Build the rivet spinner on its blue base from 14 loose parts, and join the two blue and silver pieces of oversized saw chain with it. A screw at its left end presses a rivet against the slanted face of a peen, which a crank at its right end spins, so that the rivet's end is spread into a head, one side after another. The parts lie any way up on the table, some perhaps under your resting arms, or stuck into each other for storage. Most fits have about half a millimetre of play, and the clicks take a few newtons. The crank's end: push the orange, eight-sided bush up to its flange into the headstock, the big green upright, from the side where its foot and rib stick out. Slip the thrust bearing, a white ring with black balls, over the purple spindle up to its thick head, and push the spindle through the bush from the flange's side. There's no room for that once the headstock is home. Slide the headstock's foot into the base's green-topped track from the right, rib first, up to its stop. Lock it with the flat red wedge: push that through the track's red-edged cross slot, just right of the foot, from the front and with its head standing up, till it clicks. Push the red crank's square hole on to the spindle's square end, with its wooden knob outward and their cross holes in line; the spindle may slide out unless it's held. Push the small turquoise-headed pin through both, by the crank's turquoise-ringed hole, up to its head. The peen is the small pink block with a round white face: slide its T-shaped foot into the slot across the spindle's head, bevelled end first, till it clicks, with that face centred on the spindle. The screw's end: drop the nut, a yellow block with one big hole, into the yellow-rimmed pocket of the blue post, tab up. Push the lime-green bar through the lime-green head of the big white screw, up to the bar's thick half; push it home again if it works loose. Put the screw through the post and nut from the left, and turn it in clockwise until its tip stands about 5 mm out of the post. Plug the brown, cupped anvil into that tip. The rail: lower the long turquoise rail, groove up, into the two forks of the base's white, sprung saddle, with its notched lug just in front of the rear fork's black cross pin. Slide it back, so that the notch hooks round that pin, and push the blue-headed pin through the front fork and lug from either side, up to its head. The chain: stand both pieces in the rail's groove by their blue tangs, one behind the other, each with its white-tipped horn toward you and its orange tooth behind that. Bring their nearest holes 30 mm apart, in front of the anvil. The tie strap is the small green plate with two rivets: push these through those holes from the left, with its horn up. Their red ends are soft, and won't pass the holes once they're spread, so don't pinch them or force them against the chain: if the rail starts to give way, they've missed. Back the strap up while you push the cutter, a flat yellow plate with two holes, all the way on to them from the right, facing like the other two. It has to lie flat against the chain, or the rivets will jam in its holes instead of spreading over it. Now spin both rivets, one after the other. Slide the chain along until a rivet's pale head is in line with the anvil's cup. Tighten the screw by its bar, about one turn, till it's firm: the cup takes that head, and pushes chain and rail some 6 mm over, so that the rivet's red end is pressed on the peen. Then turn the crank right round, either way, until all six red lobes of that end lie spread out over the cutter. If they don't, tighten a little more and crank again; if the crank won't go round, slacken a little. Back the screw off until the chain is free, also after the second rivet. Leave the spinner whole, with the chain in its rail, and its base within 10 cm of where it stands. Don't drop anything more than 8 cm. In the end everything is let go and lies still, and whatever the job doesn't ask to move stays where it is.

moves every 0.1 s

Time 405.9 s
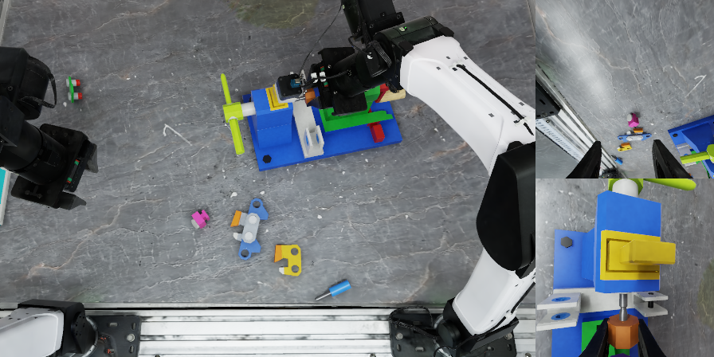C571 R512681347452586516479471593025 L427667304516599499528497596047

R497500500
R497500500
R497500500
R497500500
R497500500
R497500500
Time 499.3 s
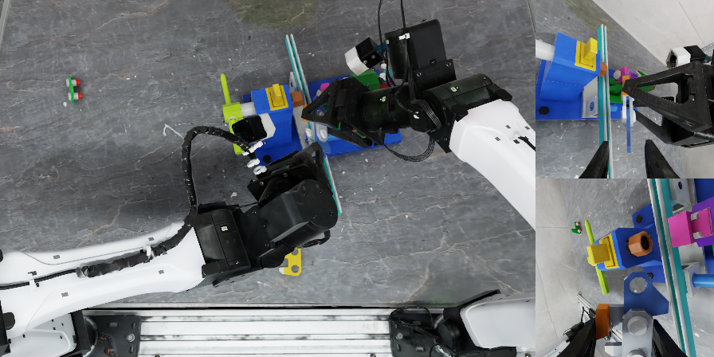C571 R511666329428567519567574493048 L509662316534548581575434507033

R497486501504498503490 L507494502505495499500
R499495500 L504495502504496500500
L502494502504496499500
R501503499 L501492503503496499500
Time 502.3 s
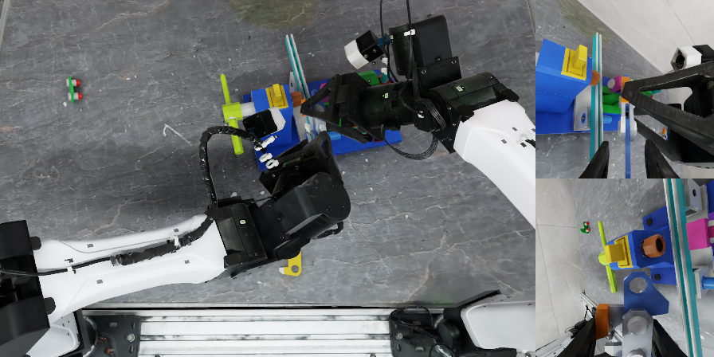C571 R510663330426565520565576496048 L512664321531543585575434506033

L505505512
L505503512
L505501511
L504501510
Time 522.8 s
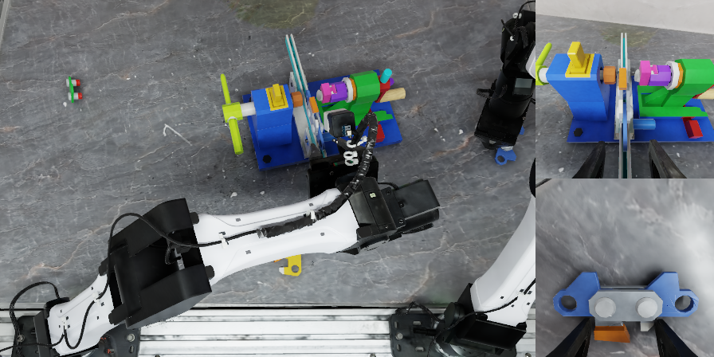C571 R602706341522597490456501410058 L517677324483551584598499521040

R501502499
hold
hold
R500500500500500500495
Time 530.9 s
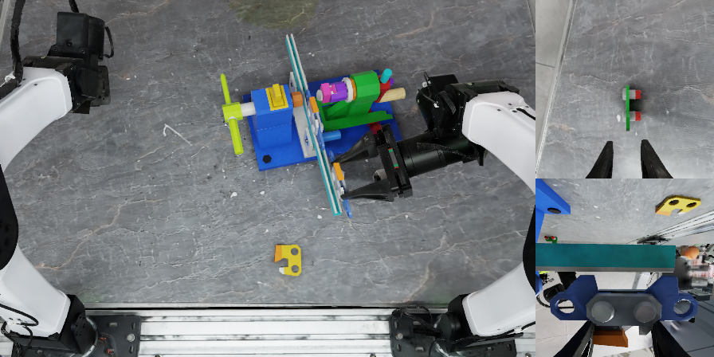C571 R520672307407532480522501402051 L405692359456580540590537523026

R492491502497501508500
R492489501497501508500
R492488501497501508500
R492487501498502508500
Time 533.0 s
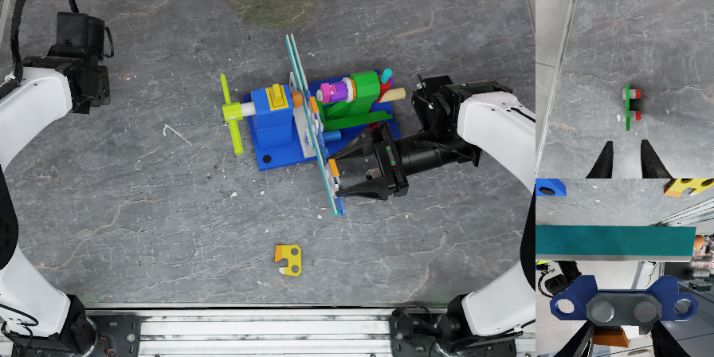C571 R518669307405523480520501402051 L405692359456580540590537523026

R504506502500501500500
R503506501
R503504500
R502503499
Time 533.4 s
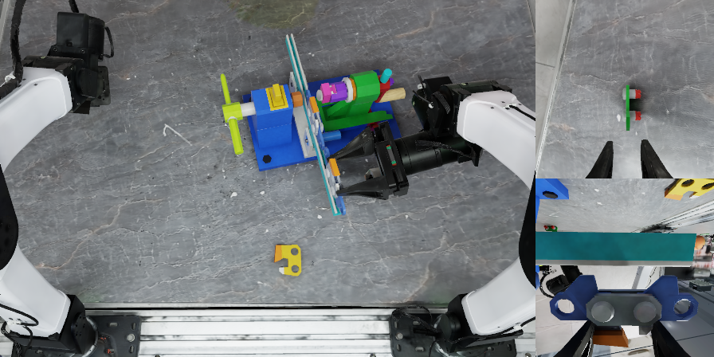C571 R518670308405523480520501402051 L405692359456580540590537523026

R501503499
R501503499
R501503499
R501502499
R501503499
R501502499
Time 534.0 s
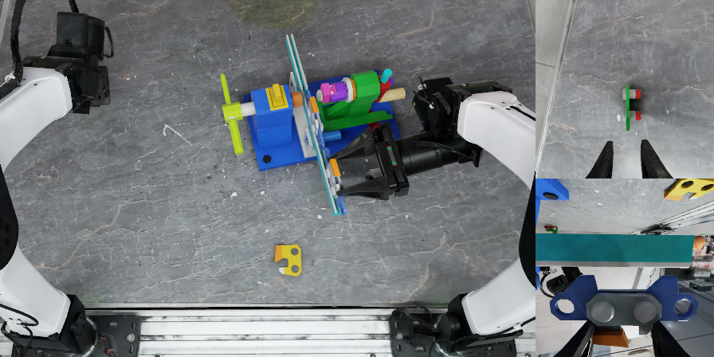C571 R518670308405523481520500402051 L405692359456580540590537523026

hold
hold
hold
R499502499
R498504498
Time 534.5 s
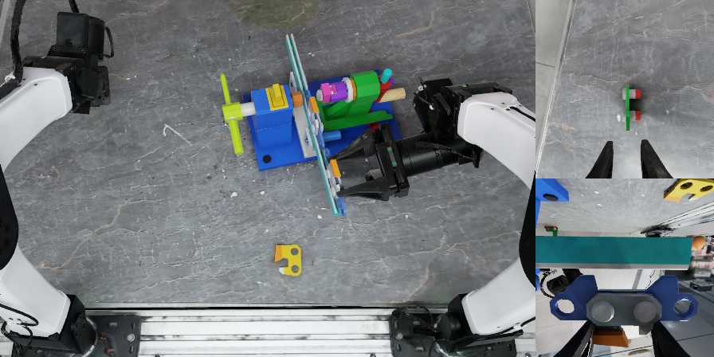C571 R518671308405523481520501402051 L405692359456580540590537523026

R499503498
hold
hold
hold
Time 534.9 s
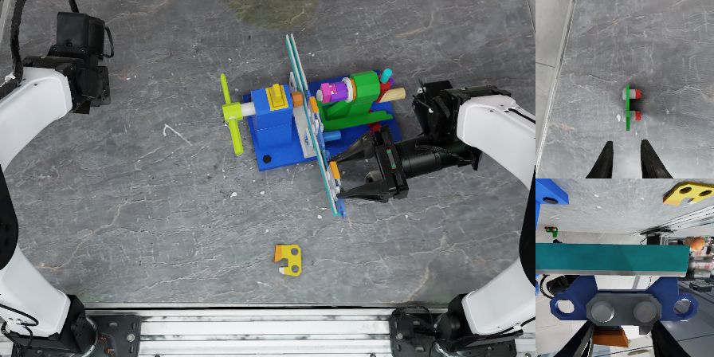C571 R518671307405523481520501402051 L405692359456580540590537523026

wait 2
R499501500499499499500
R499503500
R499502500
R500502501
hold
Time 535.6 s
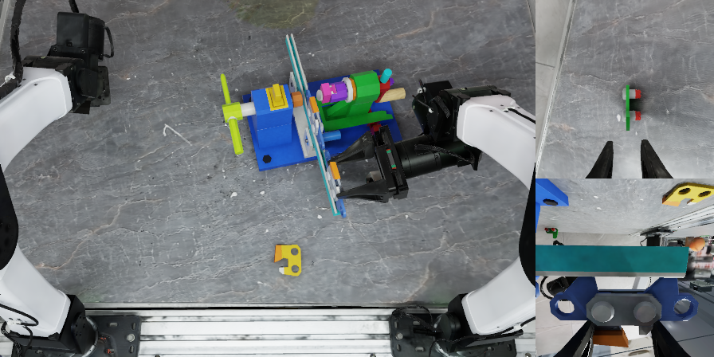C571 R518672307405524481520500402051 L405692359456580540590537523026

hold
hold
hold
hold
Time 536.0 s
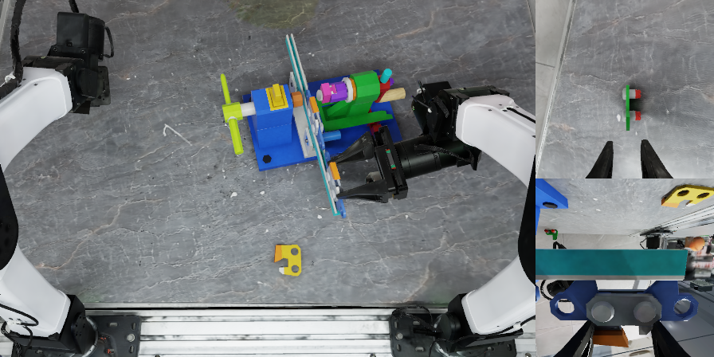C571 R518672307405524481520500402051 L405692359456580540590537523026

hold
R499502500
R499505500
R499506500
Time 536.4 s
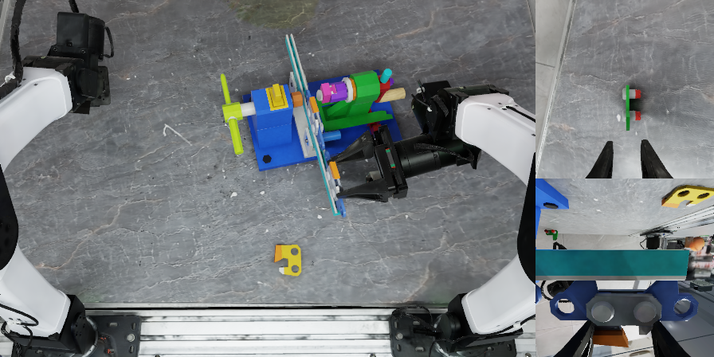C571 R518672308405524480520499402051 L405692359456580540590537523026

R499509500
R500510499
R500510499
R500508498
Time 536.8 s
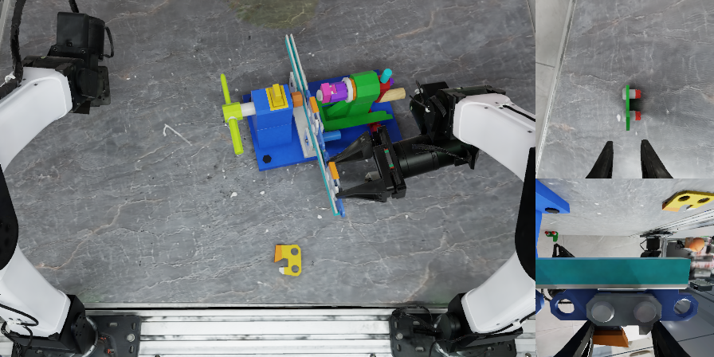C571 R518674308405524480520499402051 L405692359456580540590537523026

R500506498
R500505498
R500505498
R500505498
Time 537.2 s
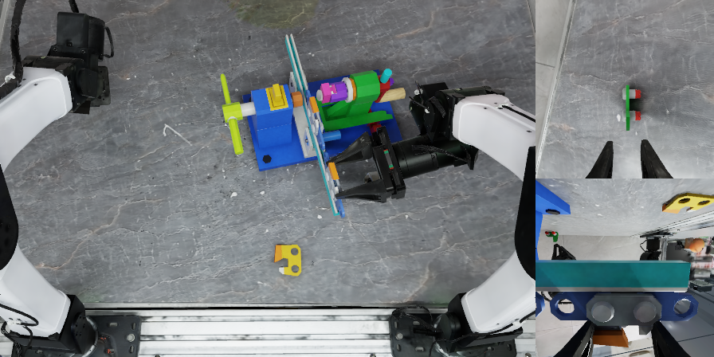C571 R518675308405524480520500402051 L405692359456580540590537523026

R500504498
R500503499
hold
hold
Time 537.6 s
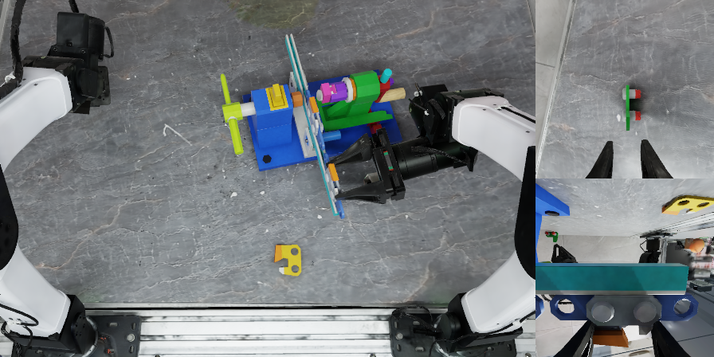C571 R518675308405524481520500402051 L405692359456580540590537523026

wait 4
R500500500
hold
hold
hold
L497507504
L495512506
L494516509
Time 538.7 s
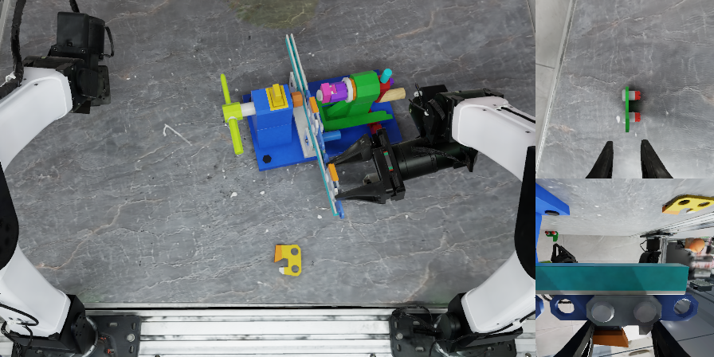C571 R518675308405523481520500402051 L405692359456580541590537523026

L495517508
L493517507
L492514507
L492513507
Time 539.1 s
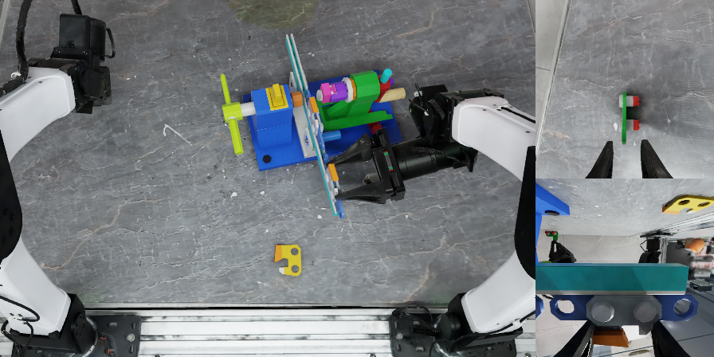C571 R518675308405523481520500402051 L404695361456580541590538523026

L493515506
L494514506
L495514505
L495513505
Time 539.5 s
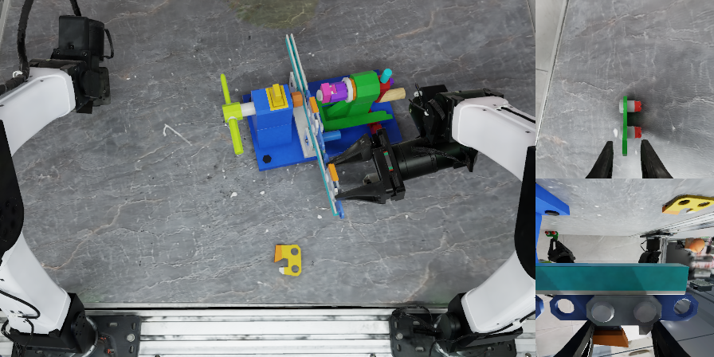C571 R518675308405523481520500402051 L403697362455580541589539523026

L496511504501500498485
L497509503500500498485
L498509502500500498492
L498510501
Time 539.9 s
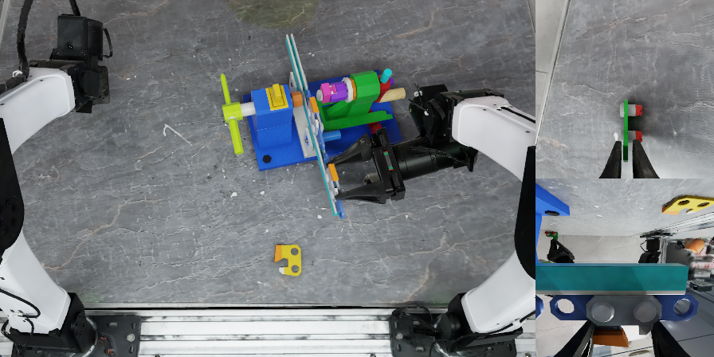C571 R518675308405524481520500402051 L403697363455579542589538523012

L498510501
L499509500
L500506499499500499494
L501503499500500499494
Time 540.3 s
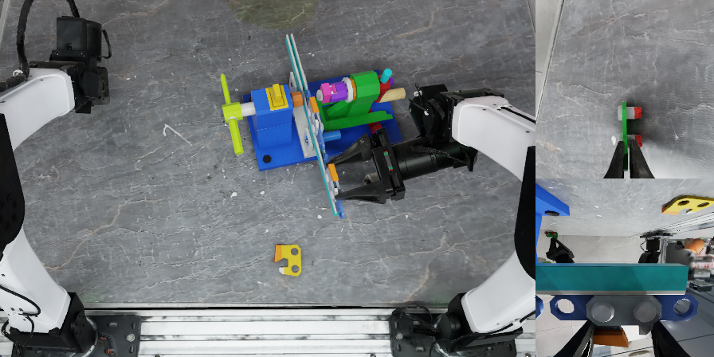C571 R518675308405524480520500402051 L402699363456580541590537523005

hold
hold
hold
L500501498
L500501498499500500496
L500501498
L500501498
L500501498
L500501498
L500501498
L500501498
hold
hold
L500501498
L500501498
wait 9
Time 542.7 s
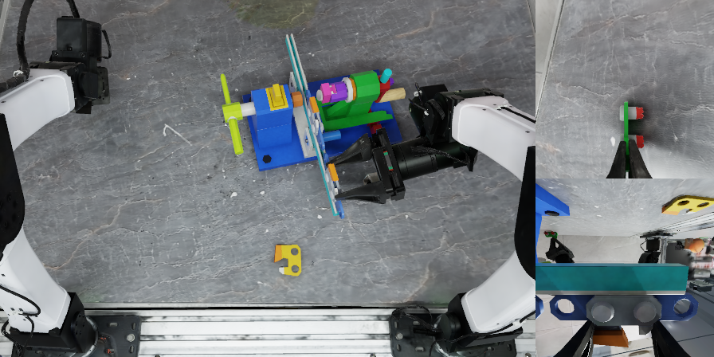C571 R518675308405524480520500402051 L402699364456580542590537523004

R500500500500500501523 L502486497
R500500500500500501523 L504471496
R499498501500501502514 L505467497
R499497501 L515465494
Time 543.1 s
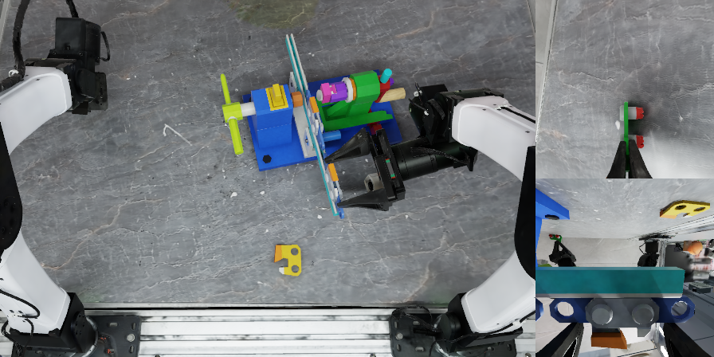C571 R519676308405525480521500402073 L402699358456583534590539520004

R499497501 L525462494507499499497
R499497501 L534460492510499500497
R505496502 L537463489510499500497
R511494503 L533468485509497501497
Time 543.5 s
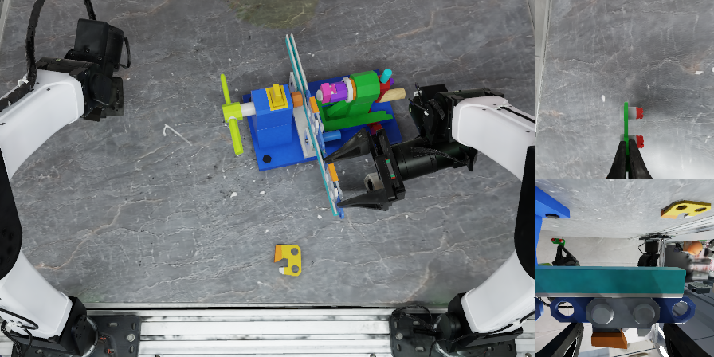C571 R519676308405525480521501402073 L414693352459584535591537517004

R515493504 L530471484509496501497
R520491505 L529471483509495502497
R523490502 L530470483509495501497
R525490500 L530470483510495501497
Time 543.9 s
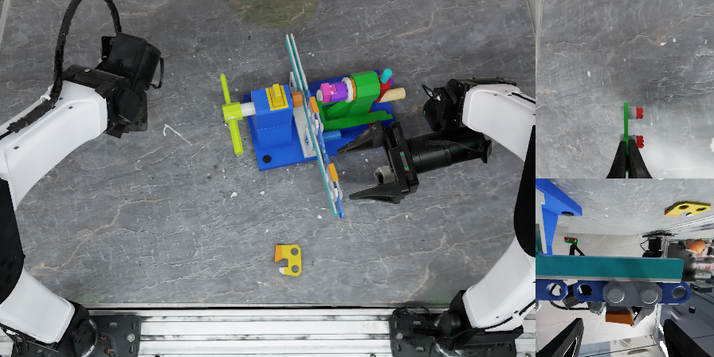C571 R524674311404523482519502402073 L425689344459584535591537516004

R518493496498498499500 L530471483510495501497
R510494493497497499500 L530471483510494501497
R504495492497497499500 L530471483509494501497
R502497494497498499500 L531471484510494500497
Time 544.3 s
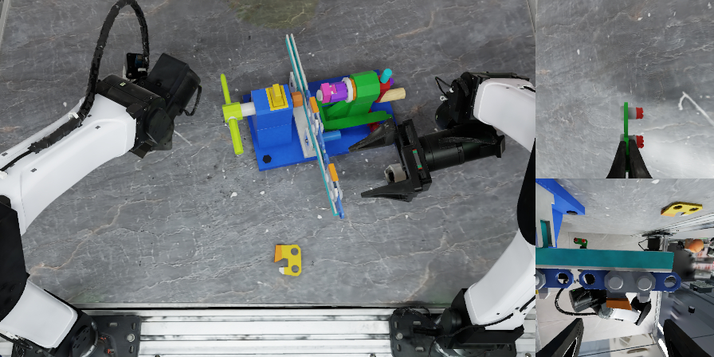C571 R528673311404523482519503402073 L435687334458584533591539516004

R502498496497499499500 L533469486511495499497
R502498496497499499500 L533470486511495499497
R502498497 L534477485511495499497
R501499498 L534485485511495499497
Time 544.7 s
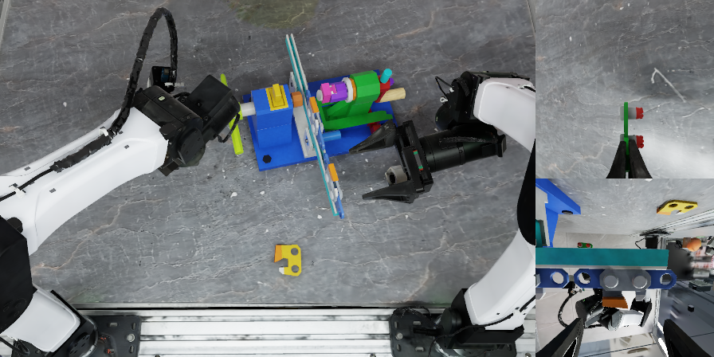C571 R528672310405523481520501402073 L447683326458584535591538518004

L533493485510495499497
L531503487508495500497
L531510490508496499497
L529512492509496499497
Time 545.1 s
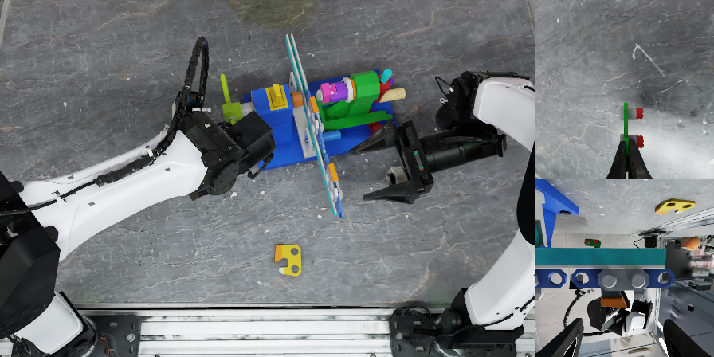C571 R528672310405523480520500402073 L456688318457583535590539519004

L523506498509497498497
L520506500508497498497
L518506501508497497497
L519507501508498497497
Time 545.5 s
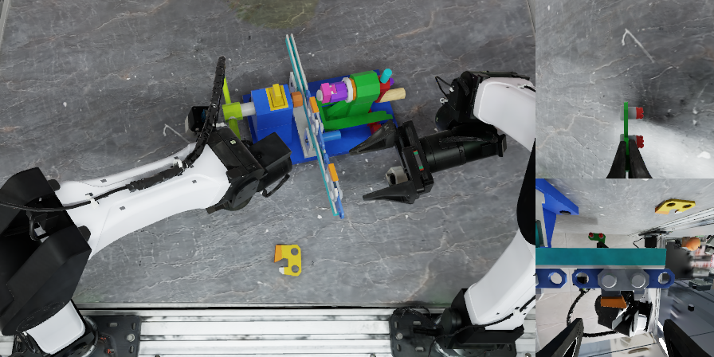C571 R528672310405523480520500402073 L460692314455582535589539521004

L520506501507499497497
L517505503507499497497
L515504504506499497497
L514502504506499497497
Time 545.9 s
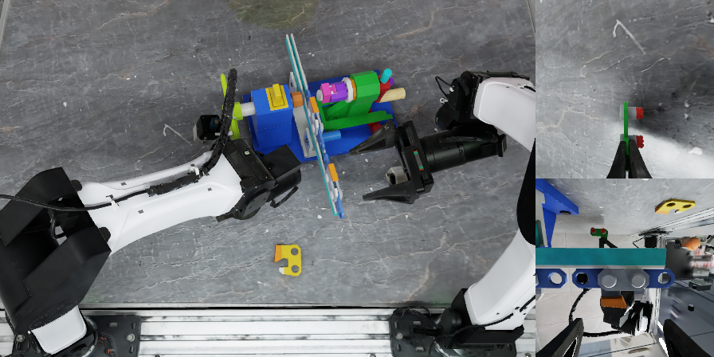C571 R528672310405523480520500402073 L463695313455582536589539522004

L515502503506500497497
L515503503506500497497
L515503503505500497497
L512501505505500498497
